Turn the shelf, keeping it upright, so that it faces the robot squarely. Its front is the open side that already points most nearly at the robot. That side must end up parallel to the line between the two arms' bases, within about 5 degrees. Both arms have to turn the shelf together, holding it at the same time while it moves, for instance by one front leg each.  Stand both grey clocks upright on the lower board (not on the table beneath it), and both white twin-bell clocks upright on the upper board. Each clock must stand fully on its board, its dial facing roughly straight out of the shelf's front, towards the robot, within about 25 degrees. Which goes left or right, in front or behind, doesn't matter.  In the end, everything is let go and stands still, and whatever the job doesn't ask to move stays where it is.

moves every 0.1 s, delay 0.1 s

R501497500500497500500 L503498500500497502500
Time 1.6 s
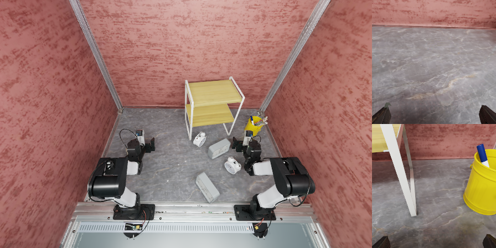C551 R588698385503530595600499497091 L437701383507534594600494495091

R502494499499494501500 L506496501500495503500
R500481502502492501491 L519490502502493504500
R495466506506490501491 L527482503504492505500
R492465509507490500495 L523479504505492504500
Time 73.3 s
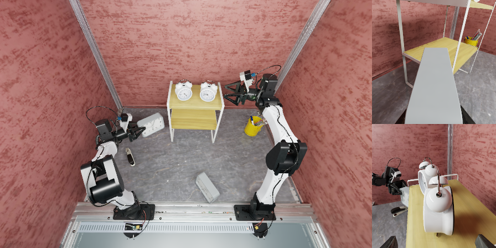C551 R546619401402505521521504598076 L440664382581510557558490419042

R500492498503501499500 L504482523501506499490
R500491497503502499500 L506483524501506499490
R500490498504502500500 L506482529501506499490
R500491498504502500500 L505483521500504500490
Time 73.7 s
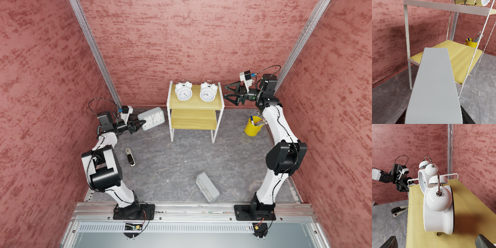C551 R546619401402505521521505598076 L440662392584510554555490417042

R500491498504502500500 L505483516500503499490
R500492498503501499500 L504483512500503499490
R500492497 L504485512501504499490
R500491497 L504485511501504499490
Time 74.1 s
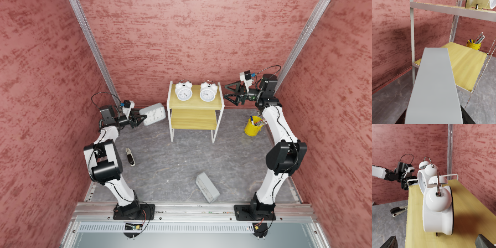C551 R546619401402505521521504598076 L440661399584511553554489416042

R500492498503502500500 L504485508501504499490
R500491498503502500500 L505485505501503499490
R500492498503502500500 L504485504501503499490
R500492498503502499500 L504485504502503499490
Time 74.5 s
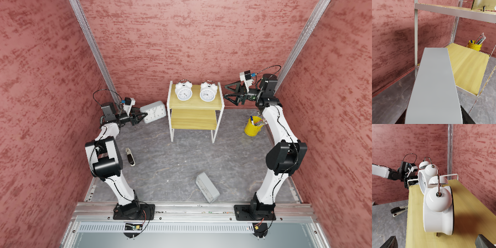C551 R546619401402505521521504598076 L441661403585511552553488416042

R500492498503501499500 L504484505502503500490
R500492498503502499500 L504485504502503500490
R500491498503502500500 L504485501503503500490
R500492498503502500500 L503486498503503500490
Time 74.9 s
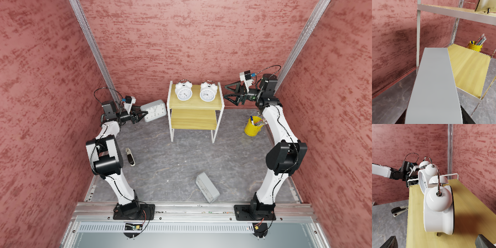C551 R546619401402505521521505598076 L441660405585511551552487416042

R500492498504502500500 L503487497503503499490
R500492498503502499500 L503487497503503499490
R500492498503501499500 L503487497503503500490
R500491497503501499500 L503488497503503500490
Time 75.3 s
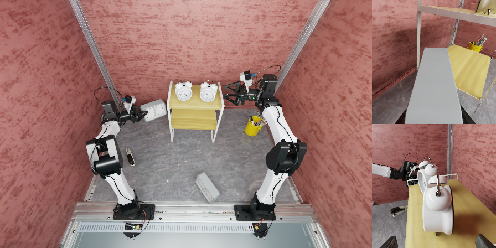C551 R546619401402505521521505598076 L441660405585511551552487416042

R500490498504502500500 L503488497503503500490
R500491498503502500500 L503488497503503500490
R500492498503502500500 L503487496503503500490
R500492498503502499500 L503487496503503500490
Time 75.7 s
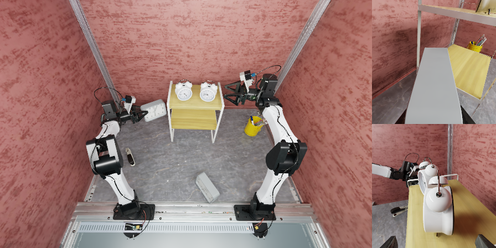C551 R546619401402505521521504598076 L441660405585511551552487416042

R500493498503502499500 L503487496503503500490
R500492498503502499500 L503487496503503500490
R500491498503502499500 L503487496503503500490
R500491498503502500500 L503487497504503500490
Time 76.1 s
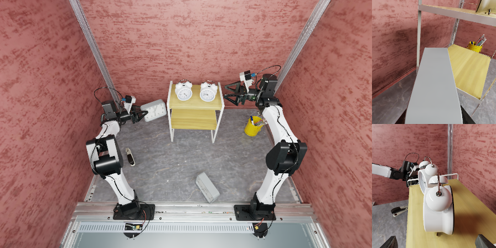C551 R546619401402505521521505598076 L441660405585511551552486416042

R500490498504502500500 L503488496504503500490
R500490498504501499500 L503488496504503500490
R500492498503501499500 L503488496504503500490
R500492498503502499500 L503488496504503500490
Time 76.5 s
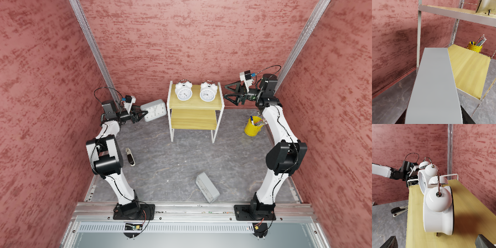C551 R546619401402505521521505598076 L441660405585511551552486416042

R500492498503502500500 L503488496504503500490
R500493499503502500500 L503488497504503500490
R500493499503502500500 L503488497503503500490
R500493498503502499500 L502490497503502500490
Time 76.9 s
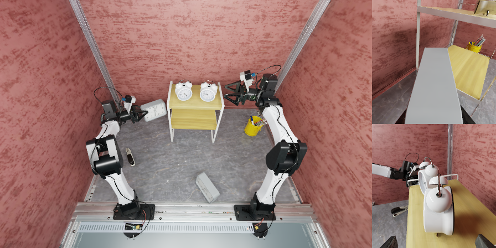C551 R546619401402505521521504598076 L441659405586511550551487415042

R500493498503502499500 L502493497
R500493498503502499500 L502495497
R500492498503501500500 L502496497
R500492498503502500500 L502496497
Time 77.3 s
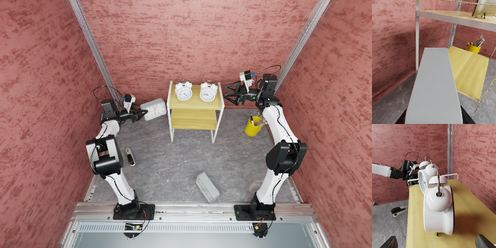C551 R546619401402505521521505598076 L441658405586510550551489415042

R500492498504502499500 L502496497
R500493498503502499500 L502496497
R500493498503502499500 L502496497
R500492498503502500500 L502496497
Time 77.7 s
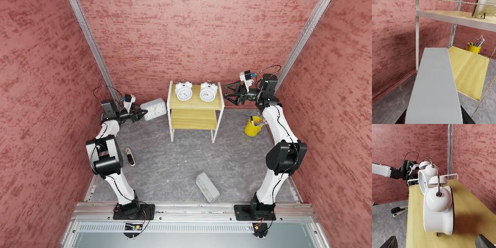C551 R546619401402505521521505598076 L441658405586510550551489415042

R500491498503502500500 L502496497
R500491498503502500500 L502496497
R500492498503501499500 L501497497
R500493498503501499500 L501497498
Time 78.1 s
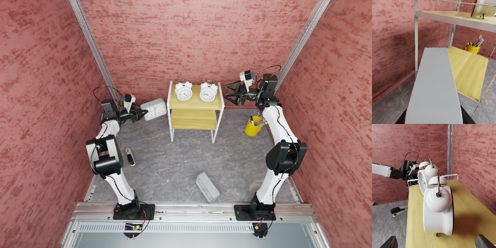C551 R546619401402505521521504598076 L442658405586510549550489414042

R500492498503502499500 L501497498
R500492498503502500500 L500497498
R500492498503502500500 L501497498
R500492498503502500500 L507497501500501500490
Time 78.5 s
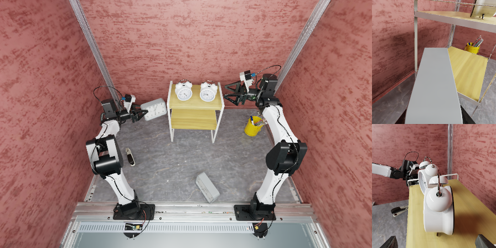C551 R546619401402505521521505598076 L442658405586510549550489414042

R500492498503502499500 L513497503500502500490
R500492498503501499500 L526497508500505500490
R500492498503502499500 L535498514500506501490
R500490498504502500500 L525500514500504501490
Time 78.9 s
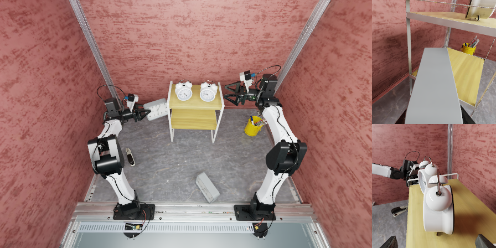C551 R546619401402505521521505598076 L448656405589509545546489412042

R500491498504502500500 L525506518499503500490
R500491498504502500500 L525511521497502500490
R500492498503501499500 L517511521497501500490
R500492497 L523508522497501501490
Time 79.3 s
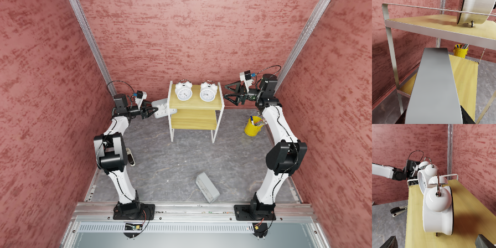C551 R546619401402505521521504598076 L458655409592508537538490408042

R500491497 L527506522498502501490
R500492498503502500500 L520507520
R500492498503502500500 L524511521496501501490
R500492498503502500500 L526514522495501501490
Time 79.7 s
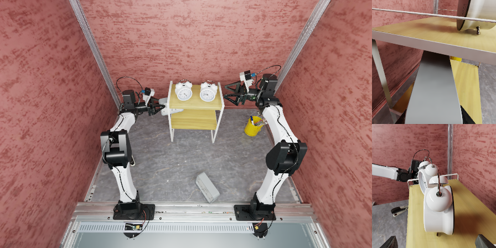C551 R546619401402505521521505598076 L468654413595508531531493405042

R500492498503502499500 L528516525496502501490
R500492498503501499500 L529519524496502501490
R500492498503501499500 L520525518496500501490
R500490498503502500500 L509529514496498501490
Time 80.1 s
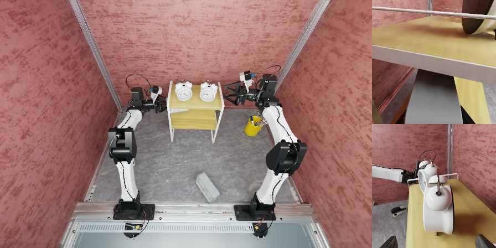C551 R546619401402505521521505598076 L478656418597508524525493403042

R499495495502505497500 L499529511496496501490
R498499492501509495500 L495530510496496501490
R494506480498514490500 L494527509496495501490
R492510470497519486500 L494525509496495501490
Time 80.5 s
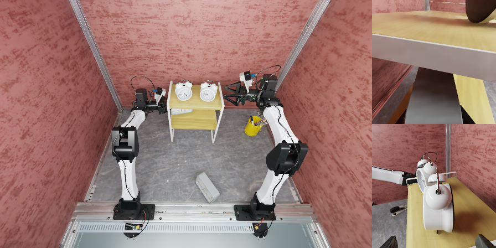C551 R547620400403508524525506597076 L481659418597508522523493403042

R488513461495519482500 L494520508496495501518
R488516459495519480500 L494516509497495501518
R494517473495516483500 L494516509496496501517
R498524475493517483500 L490517506496496501500
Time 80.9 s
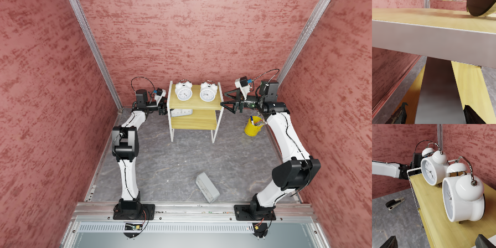C551 R542621387410522537539506592076 L481660418597508523523494403058

R500527474491518482500 L485518504495497501500
R500524477492515484500 L485518503495497501500
R501518471494515483500 L476521501497497501500
R504518469494517483500 L469523498498497501500
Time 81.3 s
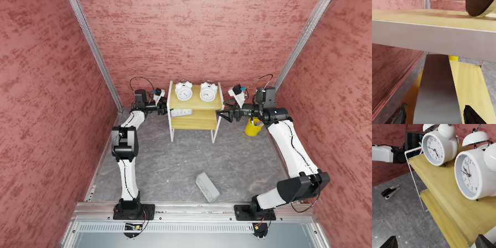C551 R539626378419537545551507586076 L479660418597507523523494403058

R504519472494515485500 L471524497498497501500
R506519470493516486500 L474526497499496501500
R509520470492519486500 L480527497501497501500
R508521471492518487500 L485525497502497501500
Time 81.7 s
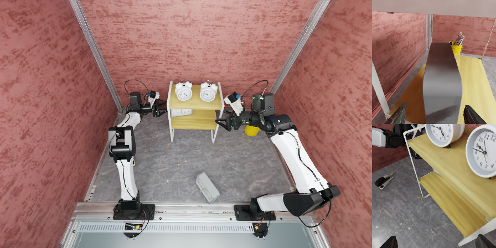C551 R538630367430550551560504580076 L471665417597507524524496403058

R509521469493518488500 L487519498502497501500
R511522469494520489500 L488517500501497501500
R510524466494520490500 L489517500500497501500
R510524466495520492500 L490515501499497501460
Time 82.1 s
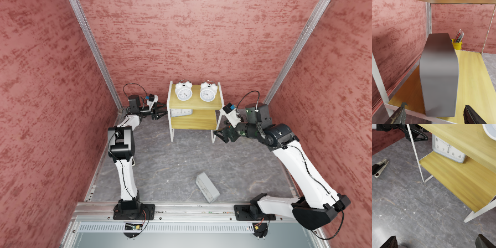C551 R536637355442561553569503572076 L469668416597506524524499403058

R512523469496521493500 L491515501497497501460
R512524471497521494500 L491514501497496501468
R512515484499518496500 L492514501496496501489
R513516485500517497500 L495514503496496501495
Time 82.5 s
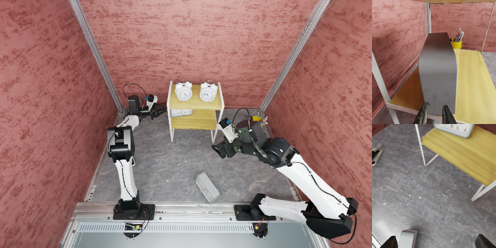C551 R535645341451568554576503565076 L469668416597506524524501403012

R512517482500517499500 L499512505496496501500
R510522473500516499500 L502512507496495501500
R510514482501513499500 L502512507496495501500
R512513485503514500500 L506512509496494501500
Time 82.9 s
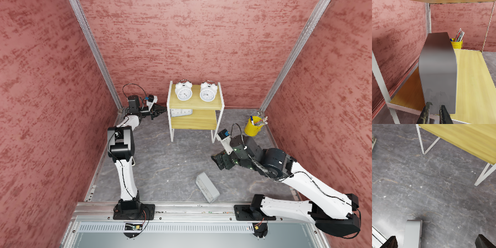C551 R535652331458571556581503558076 L469668416597506524524502403009

R511516483503514501500 L512514510495495501500
R510522474503512501500 L518515511494495501500
R511515484504512501500 L513516511494495501500
R513514487505513502500 L511517513494494501500
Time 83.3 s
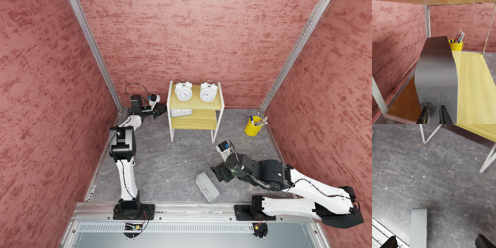C551 R535659322460572556584504554076 L473667417597506524523503403009

R512516485506512503500 L511518514494494501500
R512520480506510502500 L514519515494494501500
R512521479507509503500 L515519514494495501500
R513521481508509505500 L512520514494495501500
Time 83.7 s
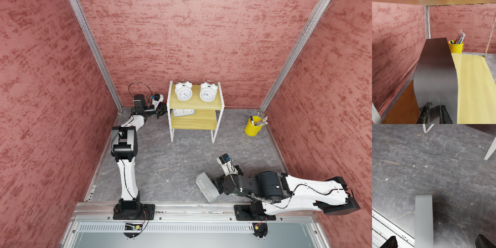C551 R536667313462572558585504552076 L478666417597506524524503403009

R512516486508509506500 L507521513494495501500
R512516487508509507500 L502521513494495501500
R510516487509508509500 L499520512494495501500
R508513490509506507500 L499520511494495501500
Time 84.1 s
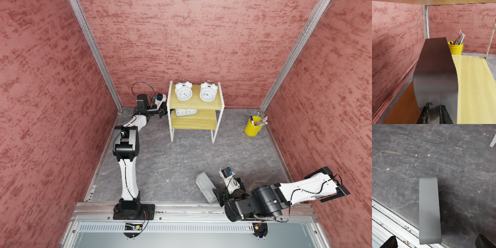C551 R538676303460570559586506551076 L481667418597506523523503403009

R508513491509505507500 L492521507494495501506
R507513489510504509500 L485521503494496501506
R508513489510502507500 L471521499493497501522
R507508494510502507500 L462521494493497501519
